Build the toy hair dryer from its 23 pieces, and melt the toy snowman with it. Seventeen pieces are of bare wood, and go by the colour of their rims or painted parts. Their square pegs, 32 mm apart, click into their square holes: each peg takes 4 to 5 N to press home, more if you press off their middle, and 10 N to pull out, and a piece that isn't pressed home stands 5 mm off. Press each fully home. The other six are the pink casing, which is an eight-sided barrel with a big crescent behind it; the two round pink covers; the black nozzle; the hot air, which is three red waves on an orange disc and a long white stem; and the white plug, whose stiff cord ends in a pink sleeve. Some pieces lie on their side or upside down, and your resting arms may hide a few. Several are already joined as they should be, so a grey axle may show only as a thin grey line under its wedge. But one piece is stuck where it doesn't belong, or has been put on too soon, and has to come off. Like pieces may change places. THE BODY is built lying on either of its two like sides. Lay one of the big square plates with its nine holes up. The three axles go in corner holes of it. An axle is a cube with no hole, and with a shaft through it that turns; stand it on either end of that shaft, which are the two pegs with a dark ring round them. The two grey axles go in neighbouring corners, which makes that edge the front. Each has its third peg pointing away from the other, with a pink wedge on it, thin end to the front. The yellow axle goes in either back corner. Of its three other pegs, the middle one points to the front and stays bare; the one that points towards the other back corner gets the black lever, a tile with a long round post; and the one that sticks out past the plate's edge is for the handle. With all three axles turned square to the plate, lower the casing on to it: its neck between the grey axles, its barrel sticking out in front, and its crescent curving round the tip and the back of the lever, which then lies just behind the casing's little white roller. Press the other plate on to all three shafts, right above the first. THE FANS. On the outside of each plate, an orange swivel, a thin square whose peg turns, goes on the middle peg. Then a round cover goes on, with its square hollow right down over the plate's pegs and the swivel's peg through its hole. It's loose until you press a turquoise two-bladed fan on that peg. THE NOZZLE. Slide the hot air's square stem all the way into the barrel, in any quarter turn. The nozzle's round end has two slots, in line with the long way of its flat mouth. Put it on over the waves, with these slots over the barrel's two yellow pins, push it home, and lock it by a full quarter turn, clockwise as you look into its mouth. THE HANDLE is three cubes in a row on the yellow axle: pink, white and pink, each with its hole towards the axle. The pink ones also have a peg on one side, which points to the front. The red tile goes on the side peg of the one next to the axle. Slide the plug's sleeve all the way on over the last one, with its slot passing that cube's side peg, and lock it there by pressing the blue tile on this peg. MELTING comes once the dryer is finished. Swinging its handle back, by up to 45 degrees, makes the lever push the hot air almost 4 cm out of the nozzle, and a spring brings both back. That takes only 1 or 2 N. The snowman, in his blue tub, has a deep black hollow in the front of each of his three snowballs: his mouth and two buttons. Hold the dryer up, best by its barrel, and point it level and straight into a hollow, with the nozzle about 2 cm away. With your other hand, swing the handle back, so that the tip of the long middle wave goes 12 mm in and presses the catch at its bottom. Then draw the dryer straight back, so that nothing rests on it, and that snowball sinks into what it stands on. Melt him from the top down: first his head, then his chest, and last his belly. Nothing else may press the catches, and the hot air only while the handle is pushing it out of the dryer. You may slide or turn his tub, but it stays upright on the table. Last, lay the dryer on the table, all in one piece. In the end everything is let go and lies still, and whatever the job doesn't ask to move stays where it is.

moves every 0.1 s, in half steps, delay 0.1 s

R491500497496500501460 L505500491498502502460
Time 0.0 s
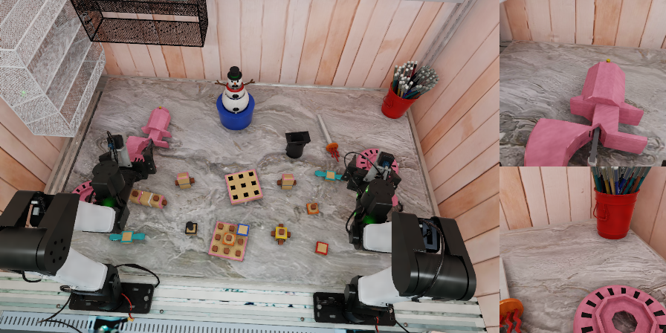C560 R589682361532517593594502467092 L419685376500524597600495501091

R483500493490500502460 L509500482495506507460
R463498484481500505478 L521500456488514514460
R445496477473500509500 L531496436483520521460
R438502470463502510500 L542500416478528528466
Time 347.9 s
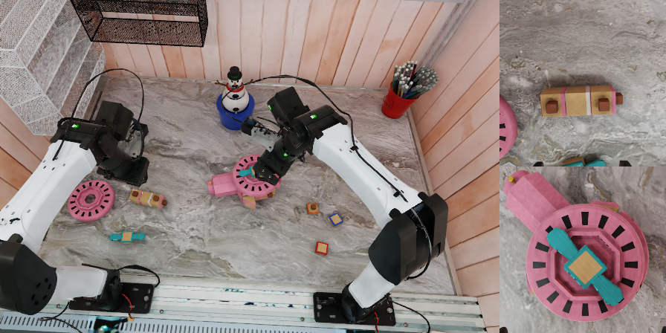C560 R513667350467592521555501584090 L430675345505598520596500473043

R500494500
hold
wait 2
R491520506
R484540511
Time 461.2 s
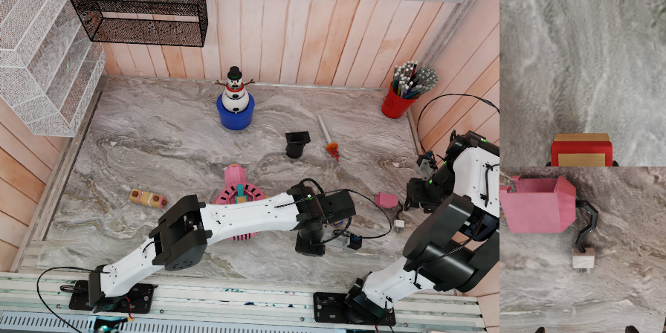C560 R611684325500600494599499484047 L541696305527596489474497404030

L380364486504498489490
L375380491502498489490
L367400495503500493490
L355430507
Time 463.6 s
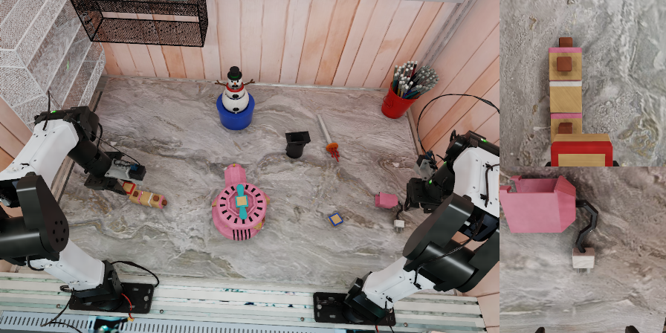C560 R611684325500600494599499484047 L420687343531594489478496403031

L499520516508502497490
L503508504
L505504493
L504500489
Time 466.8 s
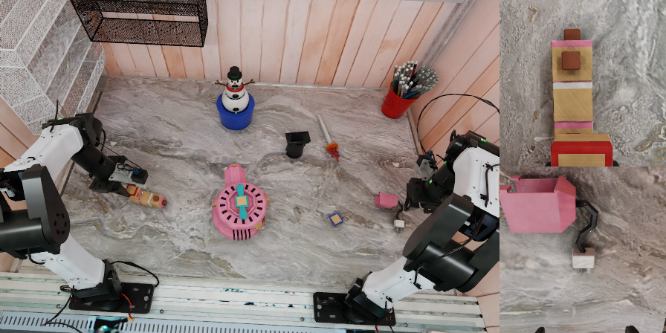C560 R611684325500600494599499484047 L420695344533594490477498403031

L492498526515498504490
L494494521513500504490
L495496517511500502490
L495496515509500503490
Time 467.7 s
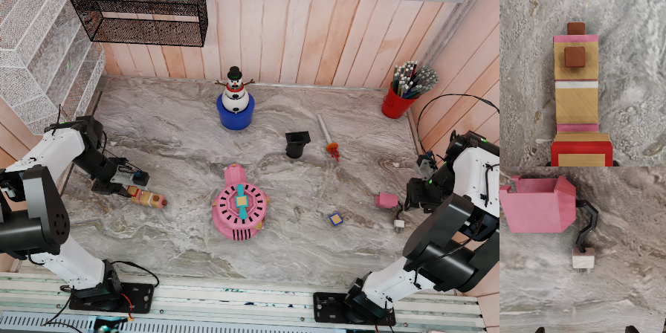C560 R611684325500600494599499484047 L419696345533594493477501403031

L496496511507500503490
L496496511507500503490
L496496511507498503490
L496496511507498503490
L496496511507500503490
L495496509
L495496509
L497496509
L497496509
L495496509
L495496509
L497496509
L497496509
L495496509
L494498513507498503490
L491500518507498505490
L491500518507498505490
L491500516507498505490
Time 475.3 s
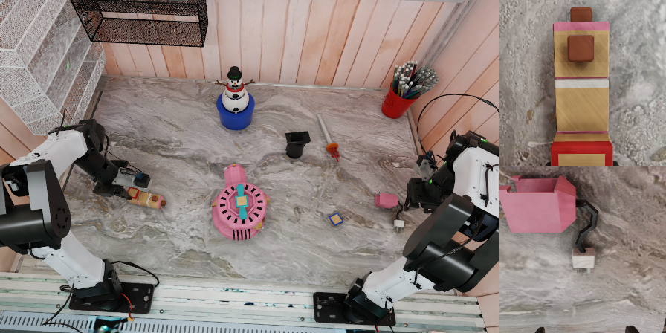C560 R611684325500600494599499484047 L418701345531595492478499402031

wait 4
L503490504506500499490
L501480504508500501490
L499474508511492502490
L500472510511484502490
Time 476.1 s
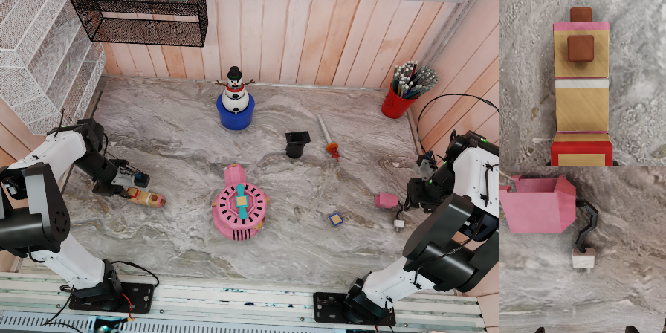C560 R611684325500600494599499484047 L418698346530595496478503402031

L500482510504464499490
L500492510500446498490
L500500514497422494490
L503500520497404492490
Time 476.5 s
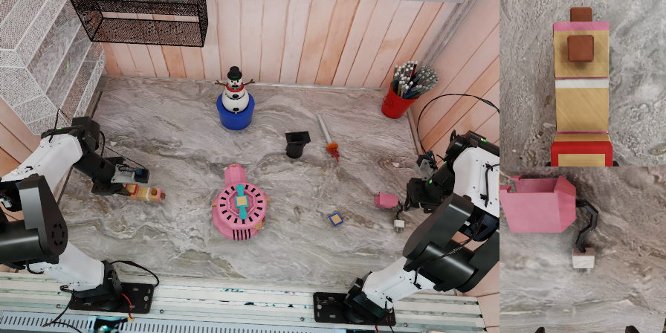C560 R611684325500600494599499484047 L418696346529596503494505400031

L503496528496390490490
L502494534498384490490
L500494535498392490490
L498496533499402492490
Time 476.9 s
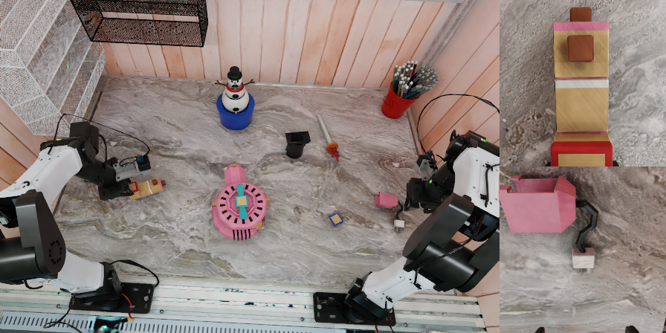C560 R611684325500600494599499484047 L419696347528595516548501412030

L493502532499424496490
L491508528500442498490
L490520524502462500490
L489528520502476502490
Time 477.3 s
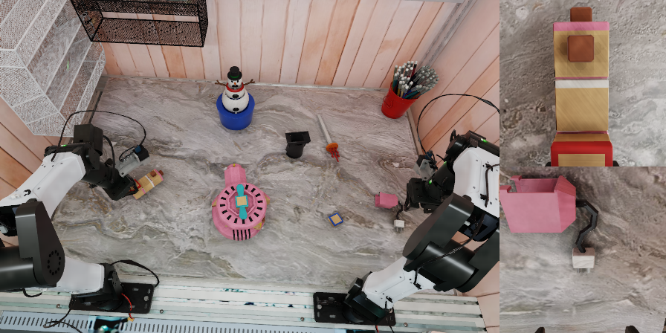C560 R611684325500600494599499484047 L420697348525595520572496431031

L491528518503486504490
L491524520505492503490
L492518522505496503490
L491514520503496504490
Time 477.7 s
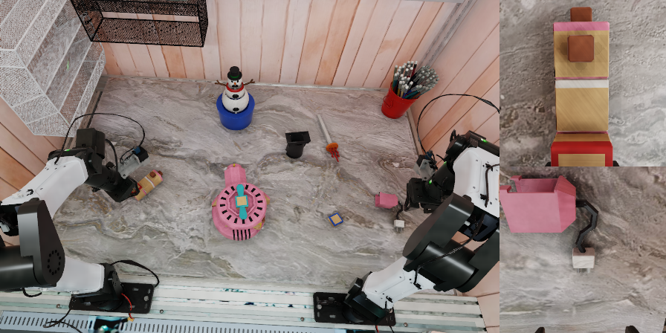C560 R611684325500600494599499484047 L419700348524595521575496434031

L491510518503496504490
L491508516503496504490
L491508516
L493508516
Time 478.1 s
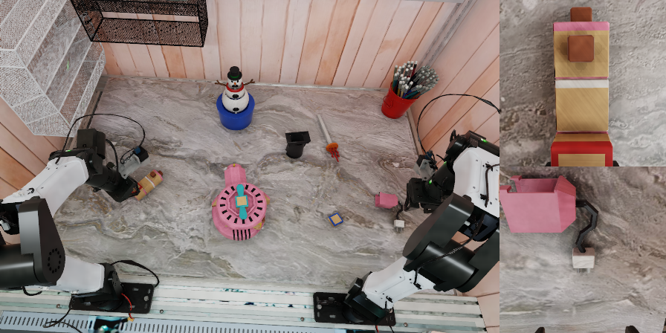C560 R611684325500600494599499484047 L419700349524595522575496434031

L493508516
L492508514
L492508514
L492508514
L492508514
L492508514
L492506512
L493504509
L495502507
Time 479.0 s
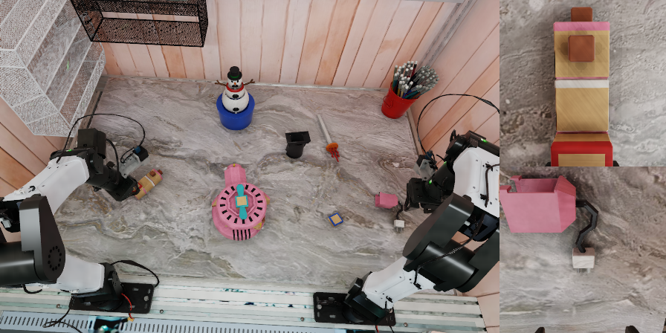C560 R611684325500600494599499484047 L419701350523595523576497435031

L497502505
L497502505
L496502503
L496502503
L496502503
L496502503
L496502503
L496502503
hold
R500508500 L498500500
R500518500
R500526498 L500500500500500500520
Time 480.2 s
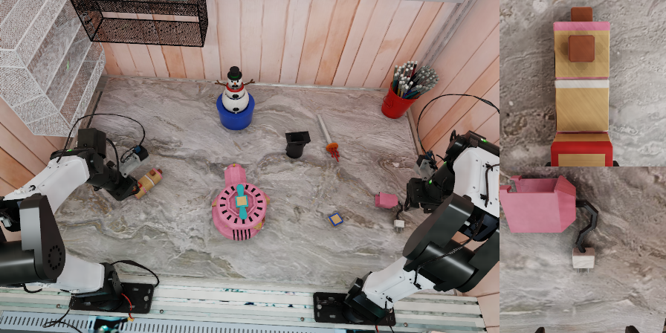C560 R611685325499600494599500484047 L419701350523595523576498435031

R500530500 L500500500500500500520
R503522504 L500490502504500499514
R505512505 L500480502508500499500
R505506505 L501460506516500501500
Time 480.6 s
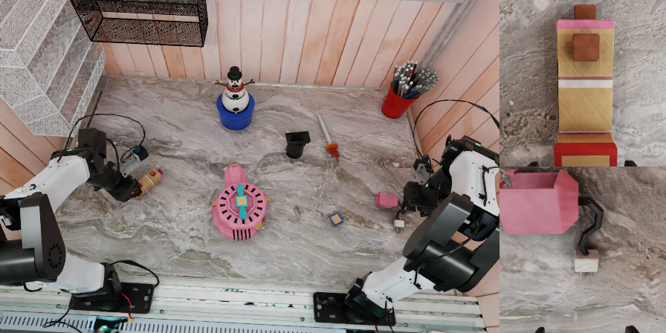C560 R610688324499600493599500484047 L418702350522595523576498435049

R503506504 L502442510523502502500
R502506502 L502440510525502502500
R502506502 L501452506518502501500
R500504502 L499464494506502499500
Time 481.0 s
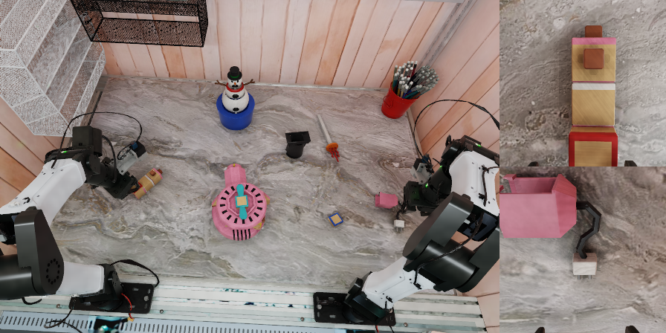C560 R611688325500600494599500484047 L418696352521593531576505435049

R500506502 L495466485496502499500
R500506502 L487458470491502493500
R502504502 L477450459490502490500
R502504500 L475464451506504479500
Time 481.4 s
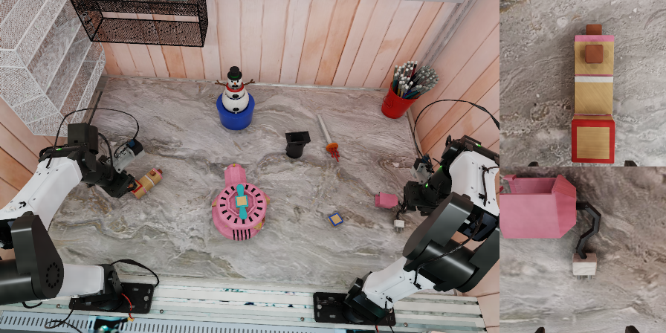C560 R611688325500600494599499484047 L415692350521593529578502437049

R502504500 L485476450525508469500
R500506502 L493488450542512460507
R500504502 L501494457555516454507
R500504502 L511494484554518460500
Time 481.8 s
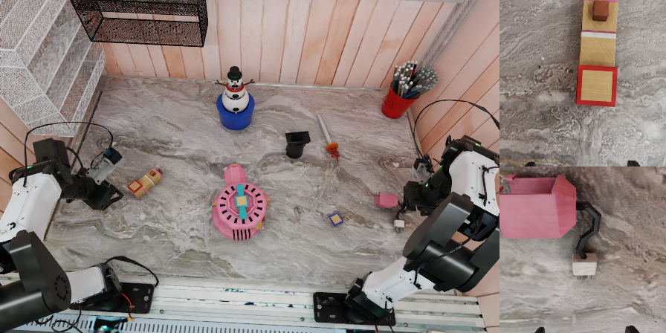C560 R611688325500600494599499484047 L409692342530588537580498440054

R502504500 L521492504549518469500
R502506500 L530488523540518483500
R500506502 L531492527531514489500
R500504502 L522490521521510492500
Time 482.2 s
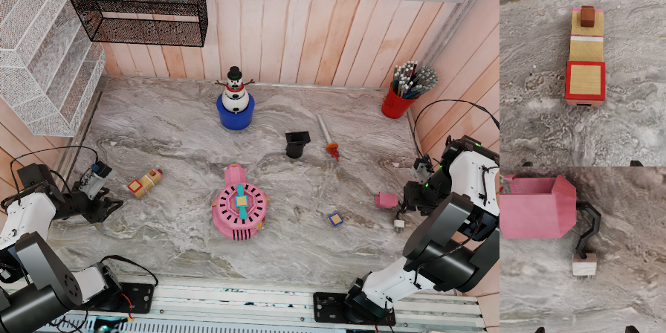C560 R611688325500600494599499484047 L410694341543575551578498437056

R500504502 L519488515515508493500
R502506500 L516486507511506492500
R502506500 L517488503509506492500
R500504502 L516490501507504493500
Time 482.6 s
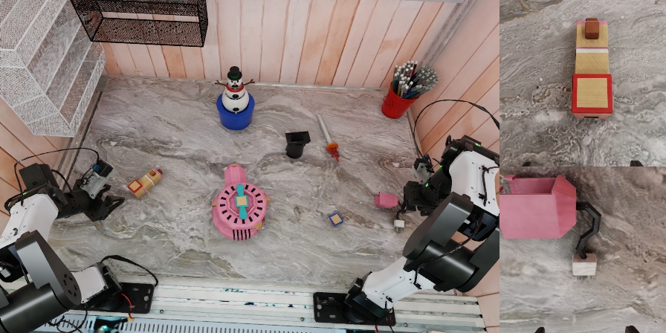C560 R611688325500600494599499484047 L410694342543573553577501436056

R500504502 L516490499507504491500
R500504502 L516490499505504491500
R502504500 L516490497505504491500
R502504500 L516492497505504491500
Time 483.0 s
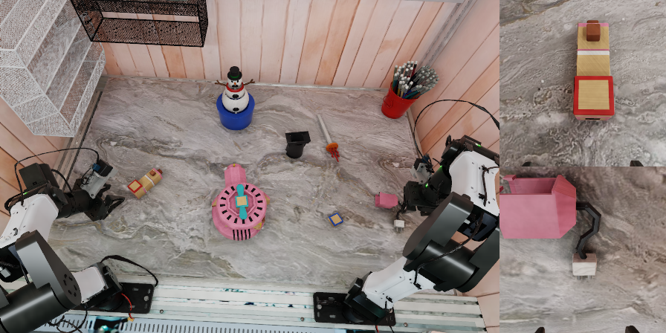C560 R611688325500600494599499484047 L410694343543573554577502436056

R502504500 L516490497505504491500
R500504502 L518490497505504491500
R500506500 L518490497505506491500
R500504500 L516490497505504491500
R500504500 L516490497505504491500
L516490497505504493500
L518490497505506493500
L528508509505506491500
L539526524504506489500
L536524520504504489500
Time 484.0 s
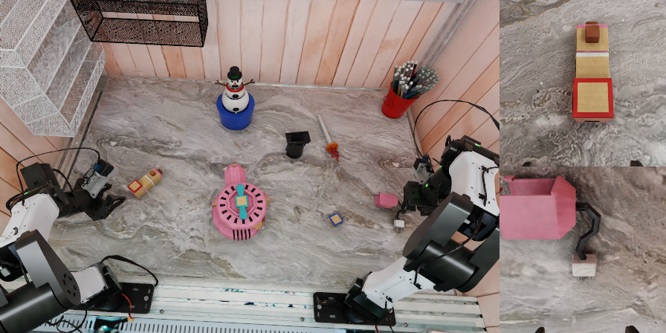C560 R611688325500600494599499484047 L412696344545572552576500435056

L521508515507502493500
L506490513510500496500
L503488508508500497500
L507490503505502495500
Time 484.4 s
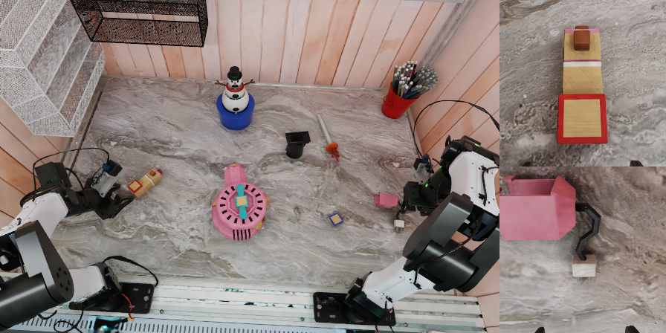C560 R611688325500600494599499484047 L414699346546572552575499434056

L508490501505502495500
L508490501505502495500
L508492499505502495500
L510492498503502495500
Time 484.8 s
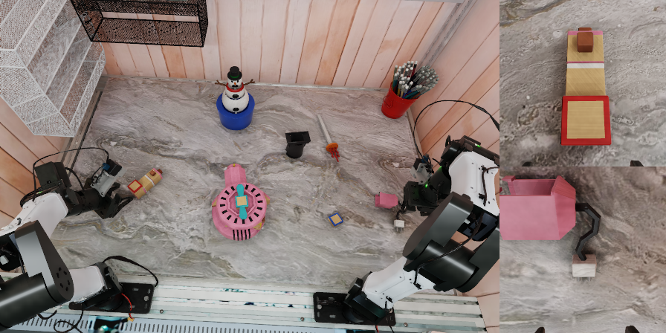C560 R611688325500600494599499484047 L414698346546571553576500435056

L510492498503502495500
L510492498503502495500
L508492497503502495500
L508492497503504495500
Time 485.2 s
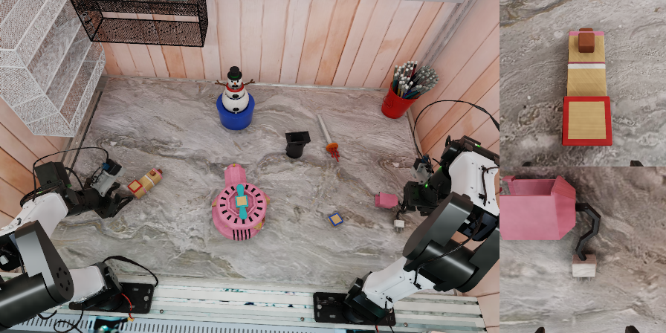C560 R611688325500600494599499484047 L414698346546571553576499435056

L510492496504504497500
L510492498504504497500
L513488496507506495500
L517484495509506492500
L517484495509506492500
L519484495509506492500
L512488498507506495500
L506492501504504497500
L506492501
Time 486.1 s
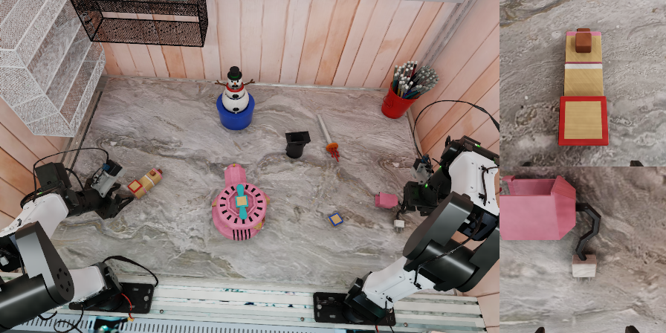C560 R611688325500600494599499484047 L415698346546571553576499435056

L506492501
L506490501506504499500
L506488501506504499500
L506488501506504499500
L506488501506504499500
L506490501506504499500
L506488501506504499500
L506488501506502499500
L506490501506502497500
L504490501506502499500
L504490501506504499500
L506490501504504499500
L508484501506504497500
L512480500510506496500
L510480500508506497500
L512480500508506497500
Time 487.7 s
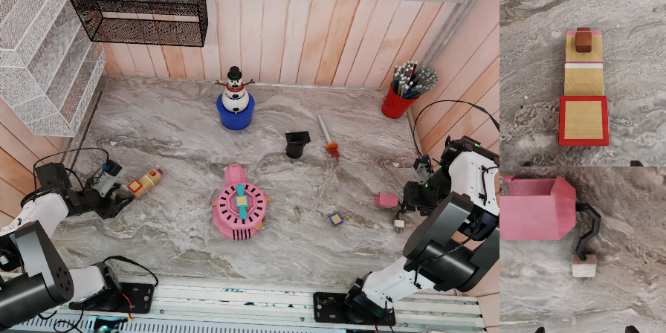C560 R611688325500600494599499484047 L415699346546571553576499435056

L508486499506504497500
L506492499504502497500
L506492501
L506492501
L506492501
L506492499
L506492499
L506492501
L506492501
L506492501
L506492499
L506492499
L506492501
L506492501
L506492499
L512502508
L519510515
L524520520
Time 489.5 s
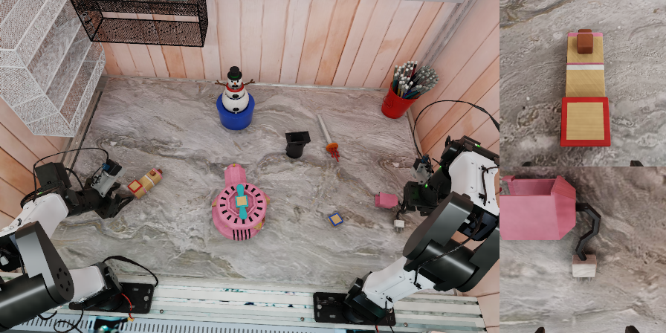C560 R611688325500600494599499484047 L415699346546571553576500435056

L524526522
L521528525
L517526529
L515526530
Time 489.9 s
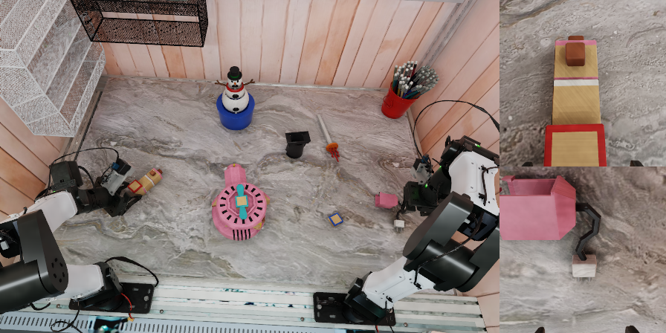C560 R611688325500600494599499484047 L419703349548571552574498433056

L515524530504496501500
L508514523504496501500
L502504514504496501500
L497496509506496501500
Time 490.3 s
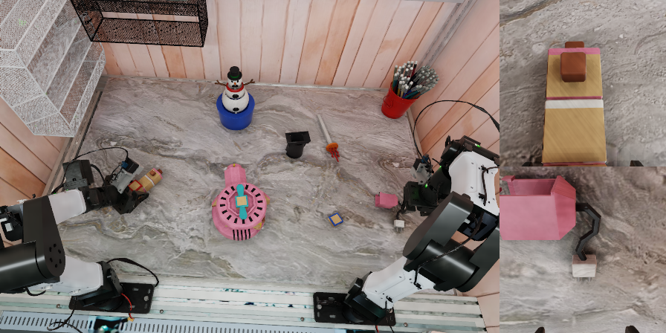C560 R611688325500600494599499484047 L422707353548571552574498433056

L500498502
L502498500
hold
hold
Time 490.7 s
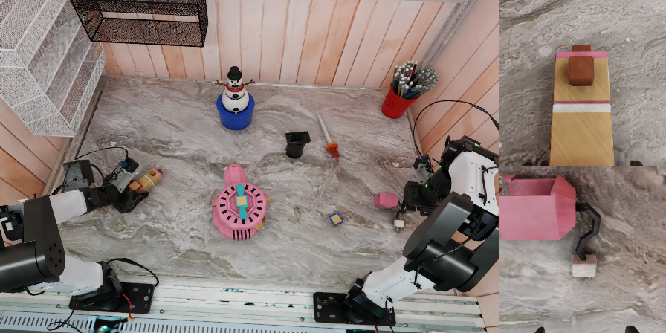C560 R611688325500600494599499484047 L422708353547570553575499434056

hold
hold
hold
L500496500
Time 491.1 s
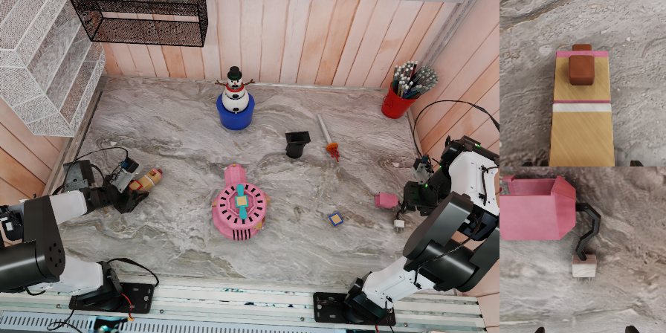C560 R611688325500600494599499484047 L422708353547570553576499435056

L498494500
L500496500
hold
hold
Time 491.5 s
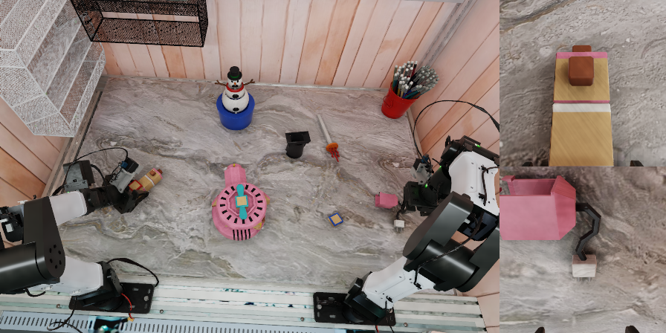C560 R611688325500600494599499484047 L422707353547570554576500435056

hold
L500498502500502500463
L500498500500502500463
L500498500500502500481
L500498500500502498489
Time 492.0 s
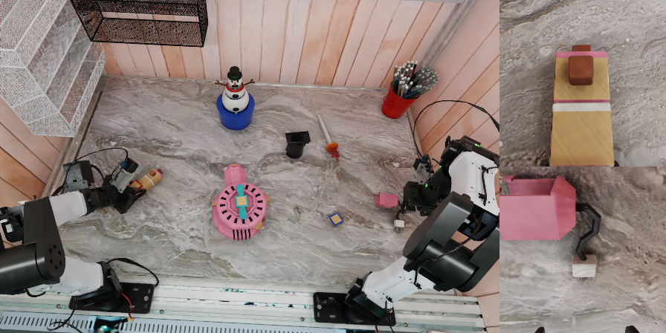C560 R611688325500600494599499484047 L422707353547570554576500435031

L502498500500502498489
L504498499500502498489
L502498502
hold
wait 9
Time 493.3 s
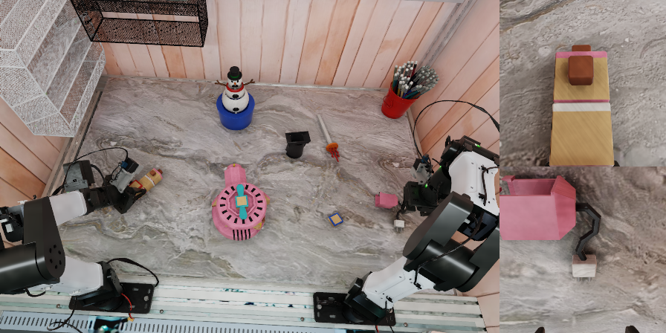C560 R611688325500600494599499484047 L422707353547570553575499434031

hold
R500522498500502502500
R502542498
R501560496501502504500
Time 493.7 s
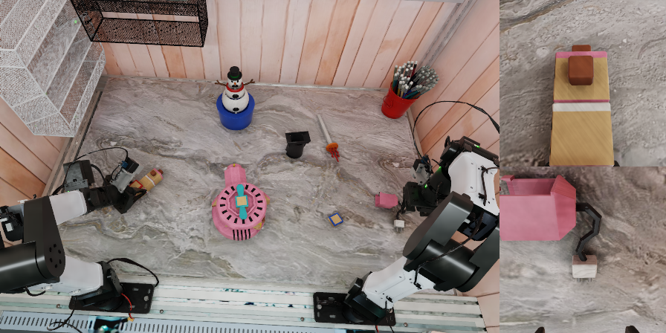C560 R611690325499600494599500484047 L422707353548570553575499434031

R506564499503502506500
R509560505507502503500
R508556511508502499500
R506554513508500497500
